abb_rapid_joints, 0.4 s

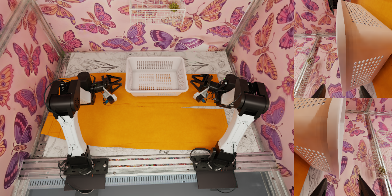R joints -15 119 46 63 -74 -103, 421 -252 116, 51 86 -4, -2 6 100, 48. L joints 2 120 52 59 74 104, 419 161 106, 31 -95 -5, 2 6 -100, 46. Camera -126 35 871, 50 -3 -87, -3 -100 1
T_ROB_R: MoveAbsJ [-15.2,119.1,45.5,63.0,-74.3,-103.4], vmax, fine, tool0;
T_ROB_R: g_MoveTo 47.7;
T_ROB_L: MoveAbsJ [1.8,120.4,51.7,58.9,74.0,104.2], vmax, fine, tool0;
T_ROB_L: g_MoveTo 45.7;

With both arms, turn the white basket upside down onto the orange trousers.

T_ROB_R: MoveAbsJ [-14.9,120.3,45.2,61.7,-75.0,-104.0], vmax, fine, tool0;
T_ROB_R: g_MoveTo 48.3;
T_ROB_L: MoveAbsJ [1.7,120.7,52.0,56.8,74.8,104.7], vmax, fine, tool0;
T_ROB_L: g_MoveTo 45.6;
